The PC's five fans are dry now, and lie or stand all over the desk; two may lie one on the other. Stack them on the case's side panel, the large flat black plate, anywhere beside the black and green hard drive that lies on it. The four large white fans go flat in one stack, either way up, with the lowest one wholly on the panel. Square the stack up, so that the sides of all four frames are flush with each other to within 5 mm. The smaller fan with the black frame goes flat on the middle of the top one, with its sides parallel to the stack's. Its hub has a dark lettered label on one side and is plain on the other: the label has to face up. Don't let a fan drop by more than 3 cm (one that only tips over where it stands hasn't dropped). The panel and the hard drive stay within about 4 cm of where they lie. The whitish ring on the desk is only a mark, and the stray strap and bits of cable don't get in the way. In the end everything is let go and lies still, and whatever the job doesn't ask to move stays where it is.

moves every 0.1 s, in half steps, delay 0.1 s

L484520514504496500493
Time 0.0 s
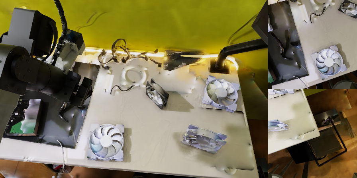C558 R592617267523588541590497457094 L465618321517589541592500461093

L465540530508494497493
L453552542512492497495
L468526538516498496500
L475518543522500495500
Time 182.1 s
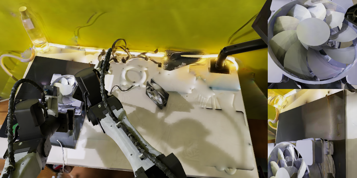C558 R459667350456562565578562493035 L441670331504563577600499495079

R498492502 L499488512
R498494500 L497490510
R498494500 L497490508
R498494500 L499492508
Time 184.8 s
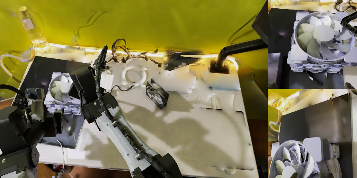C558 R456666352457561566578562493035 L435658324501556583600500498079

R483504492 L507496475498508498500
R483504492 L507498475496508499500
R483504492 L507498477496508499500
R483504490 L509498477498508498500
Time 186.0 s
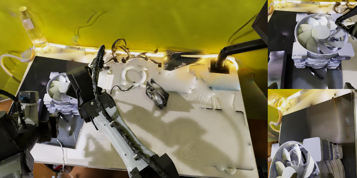C558 R454665352458562566578562493035 L434654320502555584600500498079

R491504491 L509508491498506498500
R491504493 L509508493496506499500
R496504497 L509510491496506499500
R500504498 L509508491
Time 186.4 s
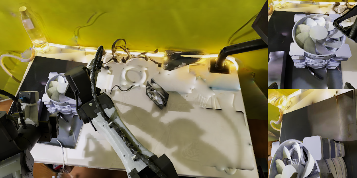C558 R453666351457562566578562493035 L434654320502555584600500497079

L509506491
L509506493
L509506493
L507506493
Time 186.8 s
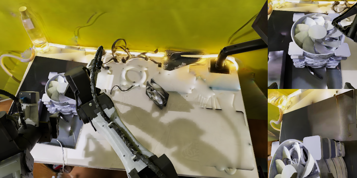C558 R453666351457562566578562493035 L434655320503555583600500496079

L505504493
L505504495
L505504495
L505504495
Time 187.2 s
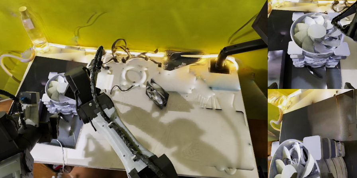C558 R453666351457562566578562493035 L434655320503555583600500496079

L505502495
L505504495
L505504495
L505504495
L505504495
L505502495
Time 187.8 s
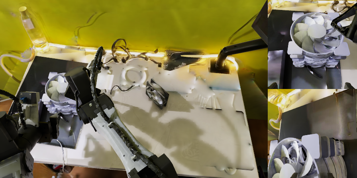C558 R453666351457562565578562493035 L435655320504555583600500496079

L505504495
L503504496
L502502498
L502502498
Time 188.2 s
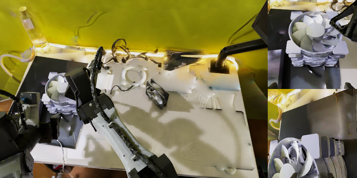C558 R453666351457562565578562493035 L435655319505556583600499495079

R504496501 L506524517496500499500
R508496501 L509546537492500499500
R506496501 L505544538494498501500
R506488501 L499558542490494501500
R508484501 L495554543494492503500
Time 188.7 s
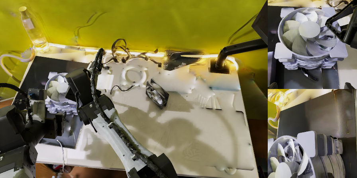C558 R453668350457563565578562492035 L437661324508560580600498492079

R510484501 L497542543499492504500
R510484499 L493546525500492502500
R512484497 L491544509502492502500
R512484497 L493532505504492501500
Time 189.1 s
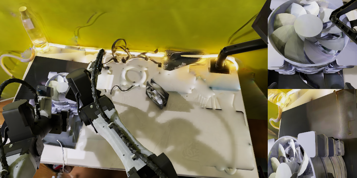C558 R453668351456561565577563494035 L438668329507563577600498492079

R512484497 L496522513502494502500
R512484497 L496510519502494502500
R512484497 L496506521
R512484497 L496496519
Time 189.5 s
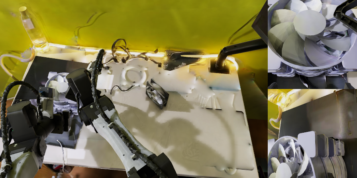C558 R453668351455561565577563494035 L438671330506563578600499493079

R512484497 L494486519
R512484497 L496480519
R510486497 L496484515
R508486499 L497494510
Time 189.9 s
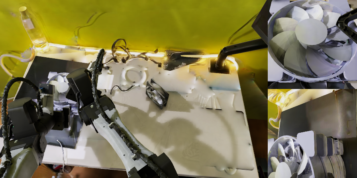C558 R453668350456562565578562493035 L437669333505561579600500494079

R504486501 L499502506
R500486502 L499504504
R498486502 L498504502
R498486502 L498504502
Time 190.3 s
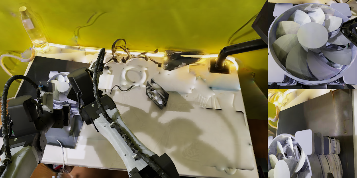C558 R454668350457563564578562492035 L437668334505561579600500494079

R498486502 L498504502
R498486502 L498504502
R498486502
R498486502
R498486502
R498486502
R498486502
R496488502
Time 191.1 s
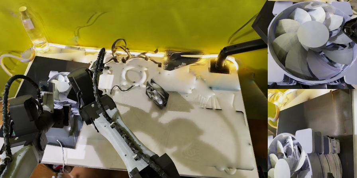C558 R455668350457563564578562492035 L437669334504562578600500495079

R496490502
R496492502
R496492502
R496492502
R496492502
R496492502
R496492502
R498492502
R498492502
R496492502
R496494502
R496492502
R498492502
R498494502
R495494509 L498484480502500500500
R492494513 L495468462504500500500
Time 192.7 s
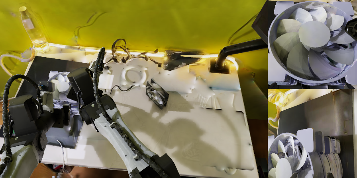C558 R455667350456563564578562493035 L437669334504562578600500496079

R490492513 L495456446506502499500
R489498511 L497464440504502498500
R491518507 L503486441496506497500
R494532503 L511508454491506495500
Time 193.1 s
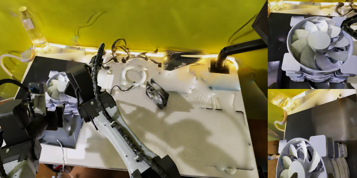C558 R454662351455560566577563495035 L435659329501555584600502498079

R492532503 L511510460489506495500
R492534503 L510506465491506495500
R492534503 L506500467494504497500
R491534505 L507496471498504496500
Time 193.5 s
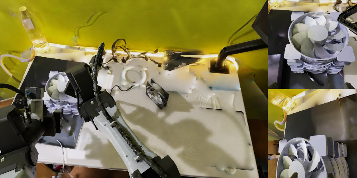C558 R454662351455560566577563494035 L435658324502556583600500497079

R491534505 L509496473498506496500
R491534505 L507498473496504497500
R493540505 L507498475496506499500
R493542505494502497500 L507498477498506498500
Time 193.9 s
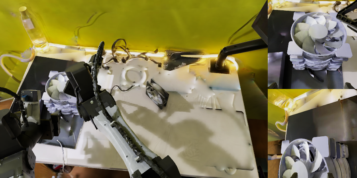C558 R453661352455560566577564495035 L434656322502555583600500497079

R497540504494502497500 L508502481
R498536502496502497500 L508504485496504497500
R498534502 L509506489496504497500
R498534502 L507506491
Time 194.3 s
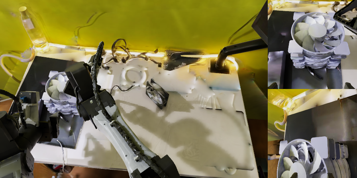C558 R453662352455560566577563494035 L434655320503555584600500496079

R498534502 L507506491
R498534502 L507506491
R498534502 L507506491
R498534502 L505506491
R498532502 L505506491
R498524502 L505506491
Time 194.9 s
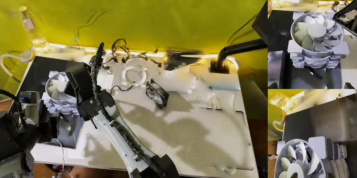C558 R453664352456561566578562494035 L434655320503555583600500496079

R496510502 L505506491
R496496500 L505506491
R496490500 L505506493
R496490500 L505504495
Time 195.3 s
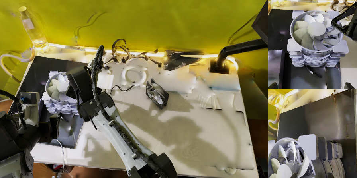C558 R454667352457563565579561492035 L435655320504556583600499496079

R496490500 L504502498
R496490500
R496490500
R496490500
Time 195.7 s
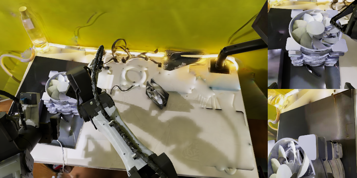C558 R454667352457563565579561492035 L435655319505556583600499495079

R496490500
R496490500
R496490500
R496490500
R496490500
R496490500
R496490500
R496492500
R498492500
R510492499502500502540
R522492499500500502540
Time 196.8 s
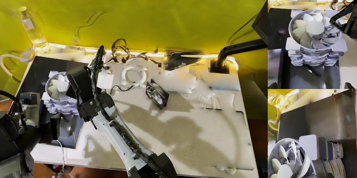C558 R454667352457563565578562492045 L435655319505556583600499495079

R513488494500498500524
R499464492
R487444494504498503500
R485438492504498503500
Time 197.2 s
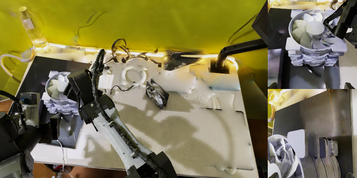C558 R454671351458564564579561491078 L435655319505556583600499495079

R487456494
R491484491
R495496491
R497502494
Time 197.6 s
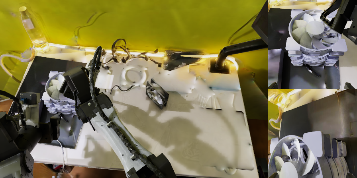C558 R452667351456562565578562493078 L435655319505556583600499495079

R498508496
R498514496
R498514496
R494514497
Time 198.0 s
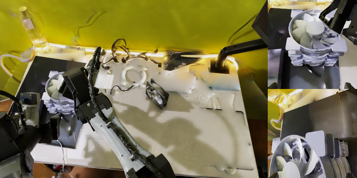C558 R451667351456562566578563493078 L435655319505556583600499495079

R490512497
R486512498
R486510498
R492510497
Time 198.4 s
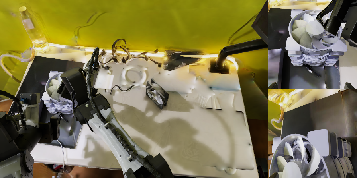C558 R449667351456561566577563494078 L435655319505556583600499495079

R500510496
R502510498
R502510498
R502510498
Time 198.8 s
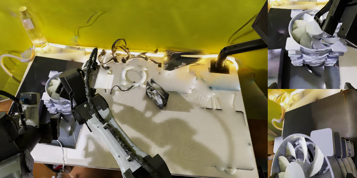C558 R449667351456561566577563494078 L435655319505556583600499495079

R502510498
R502510498
R501510496
R501510496
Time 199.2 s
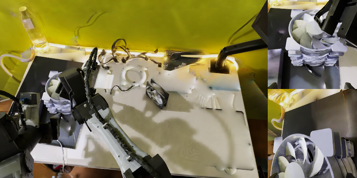C558 R449667351456561566578563494078 L435655319505556583600499495079

R501510496
R501510496
R501510496
R501510496
R501510496
R501510496
R502508498
R502508498
R502508498
R500508498
R500508498
R500506498
R500506498
R500506498
R500504498
R500504498
R498504498
R496504499
R496504499
R494502499
R496502499
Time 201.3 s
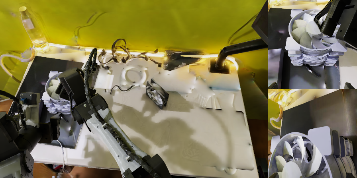C558 R449668351457562565578562493078 L435655319505556583600499495079

R496500499
R496500499
R496500499
R496500499
hold
hold
R496500499
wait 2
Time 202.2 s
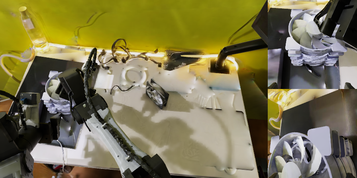C558 R449668351457562565578562492078 L435656319505556583600499495079

hold
hold
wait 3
R494500499
R492500499
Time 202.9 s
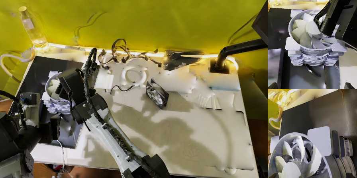C558 R449668351457562565578562492078 L435656319505556583600499495079

R494500499
hold
hold
hold
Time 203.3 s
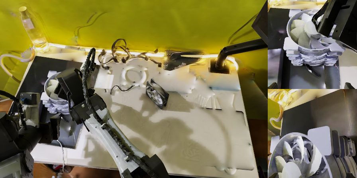C558 R448668351457562565578562493078 L435656319505556583600499495079

R502500500 L476504515498512502500
R504500500 L449508528496524502500
R506500499 L442506535498528502500
R506500499 L443490547505540505500
R506500497 L446476553511548511500
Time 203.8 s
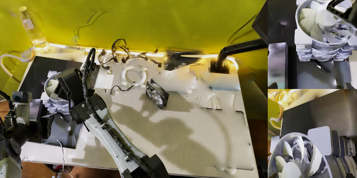C558 R448668351457562565578562493078 L427662321511563577599494491079

R506500499 L450470551513546510500
R506500499 L449484545509544509500
R506500497 L452494538505546505500
R506500497 L456498534502542504500
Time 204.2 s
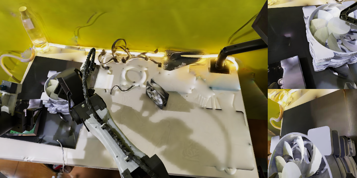C558 R448668351457562565578562493078 L417660330524562575596498472079

R506500499 L461506541502538502500
R506500499 L469514546502536500500
R506500499 L477514543500530496500
R506500499 L492524551500522496500
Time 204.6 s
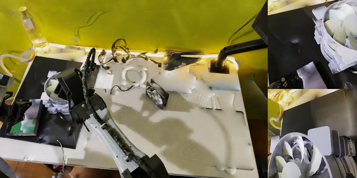C558 R448668351457562565578562493078 L407662338534563570590501456079

R506500497 L511528559501514494500
R504502498 L519524554501508494500
R504502500 L511524559501504494500
R504498500 L501520558
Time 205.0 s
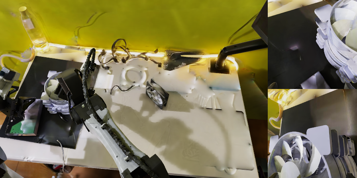C558 R448669351457562565578562493078 L409667346540563566586500448079

R504498500 L495520561
R504498500 L498518551
R504498500 L501518540
R504498500 L502518530
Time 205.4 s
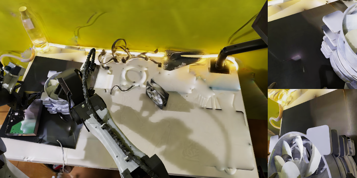C558 R448669351457562565578562493078 L410671353542562567585499447079

R504498500 L503520526
R504498500 L504522520
R504498500 L507522511496496497500
R504498500 L513522506496496497500
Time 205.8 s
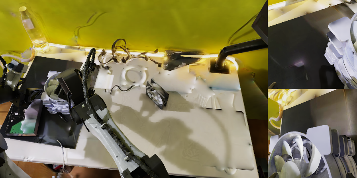C558 R448669351457562565578562493078 L410671357541561568585501448079

R504496500 L514522502494496497500
R504492501 L514516500496498497500
R502488504 L510508501
R502484504 L506506501
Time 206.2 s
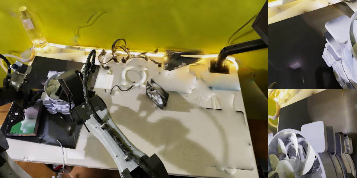C558 R448671350457564564579561492078 L412673357541561568585500448079

R502482504 L506502501
R502482504 L504500501
R502482504
R502482504
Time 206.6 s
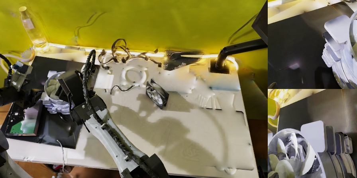C558 R448671350457564564579561492078 L413674357541561568585500448079

R502482504
R502482504
R502484504
R500484504
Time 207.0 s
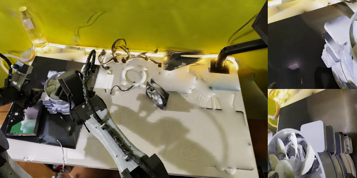C558 R448671350457564564579561492078 L413674357541561567586499449079

R500482504
R500482504
R500482502
R498482502
R498482502
R500482504
R500482504
R500480504
R500482504
R500482504
R498482502
R498482502
R499482504
R500480504
R500480504
R500482504
R500482504 L502500500
R500482504 L504500500
R498482502 L504500500
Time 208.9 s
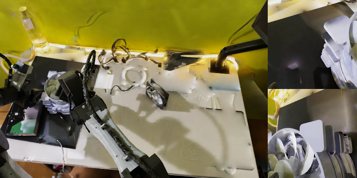C558 R448671350457564564579561492078 L413674357541562567586499449079

R500482504 L504500501
R498482502 L502498504
R500482504 L502498504
R498482502 L502500504
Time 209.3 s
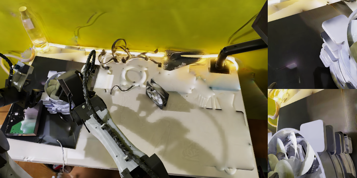C558 R448671350457564564579561492078 L414674356541562567586499449079

R498482502
R498482502 L502498504
R500482504
R500482504
R500482502
R498482502
R498482502
R498482502
R498482502
R498482502
R500482502
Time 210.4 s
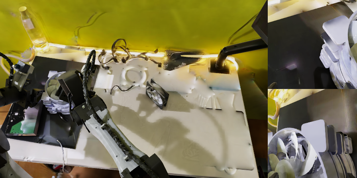C558 R448671350457564564579561492078 L414674357541562567586499449079

R500482502
R500484502
R498484502
R498484502
R498482502
R498484502
R498484502
R500484502
R500484502
R500484502
R498484502
R506478501 L492498501
R512472501 L484496500
R520462500 L484496502
R524458497 L488496501
R522472499 L488500501
R516480502 L488502501
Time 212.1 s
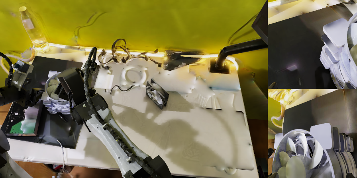C558 R449665350456562565578563493078 L414673357541561567586499448079

R508490501 L488502501
R504492500 L488502501
R502492500 L488502501
R498496500 L488502501
